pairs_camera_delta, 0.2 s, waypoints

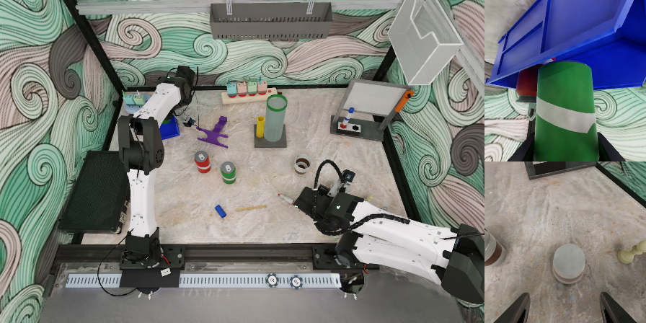R 299 106 839, 40 -26 88, 86 43 -26, 65. L -317 -203 993, -67 6 74, -39 82 -42, 52. Camera 876, -2 -51 -86

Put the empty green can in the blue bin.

R: position x=+0 y=+0 z=+0 grip=+1 | L: position x=-6 y=+11 z=+24 rotation rx=-0.4 ry=-1.5 rz=+0.3 grip=-4
